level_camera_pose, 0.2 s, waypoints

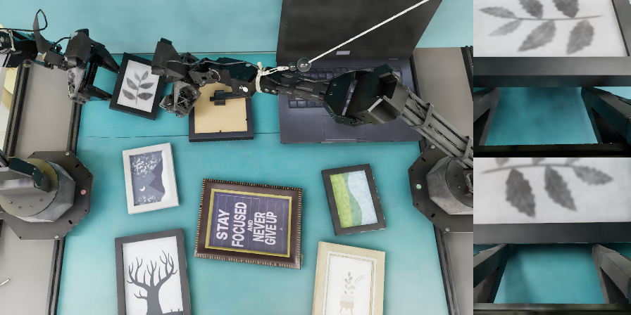R -186 816 422, -71 69 11, 15 0 99, 65. L -306 807 438, 73 67 -11, -14 0 -99, 65. Camera 830, 0 96 29, 100 0 0
R454704355429569511515500599065 L423702359573567489486500401065

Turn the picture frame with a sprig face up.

R453705355429570511515501599065 L420703359574566489486499401065
